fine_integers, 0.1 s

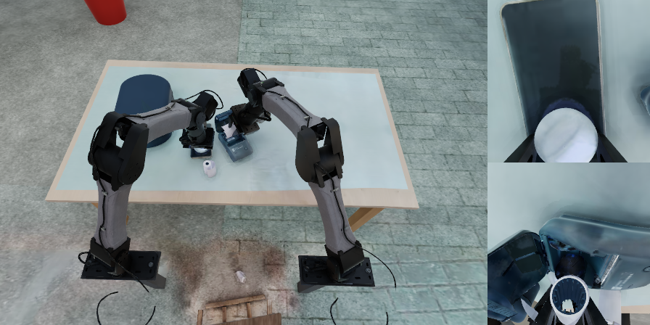R 438 5 85, 6 47 -88, -81 -49 -32, 25. L 412 121 26, 22 0 -98, -3 -100 -1, 55. Camera -132 -27 843, 51 -1 -86, 2 -100 2
43814,473,8520,-23686,12401,2290,2518,41169,12148,2618,-31179,491,-3399,5487

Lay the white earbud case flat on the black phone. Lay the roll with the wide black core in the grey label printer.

43427,369,8511,-23739,12488,2518,1914,41349,12167,2791,-31161,461,-3512,4910
